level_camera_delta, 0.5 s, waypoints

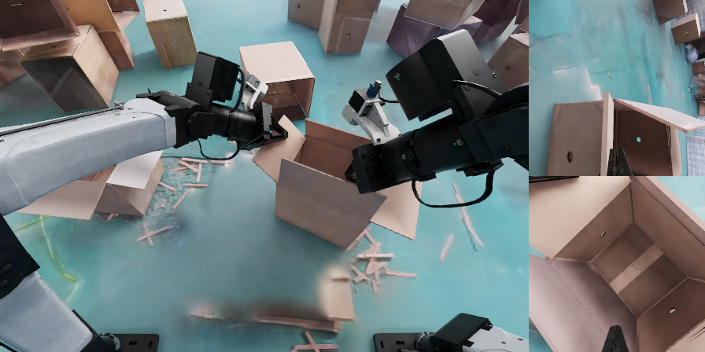R 147 328 228, -31 88 36, 92 17 36, 0. L 34 361 362, 81 53 27, 59 -76 -28, 3. Camera 554, -1 82 57, 100 2 0

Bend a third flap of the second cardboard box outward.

R470513428501505500501 L487517500485500472497
